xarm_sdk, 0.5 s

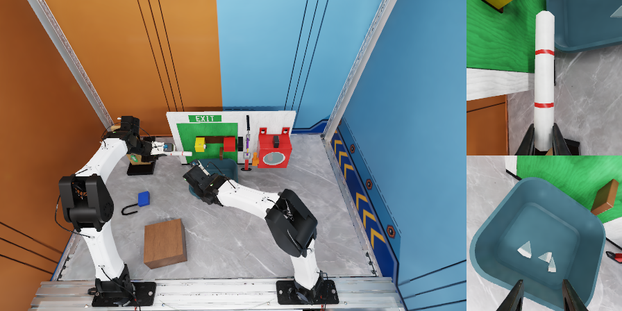R 365 28 129, 69 8 -72, 43 -85 31, 40. L 500 233 163, 43 -46 -78, -87 4 -50, 18. Camera -123 -69 888, 64 0 -77, -1 -100 -1
right.set_servo_cartesian([365.4, 27.9, 128.6, 156.6, -37.9, 41.7])
right.set_gripper_position(357)
left.set_servo_cartesian([499.9, 232.6, 162.9, -147.3, -22.5, -106.3])
left.set_gripper_position(161)

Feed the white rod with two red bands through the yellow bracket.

right.set_servo_cartesian([383.3, 36.7, 158.1, 184.0, -58.2, 4.5])
right.set_gripper_position(355)
left.set_servo_cartesian([511.7, 232.2, 190.1, -142.1, -23.1, -108.6])
left.set_gripper_position(0)
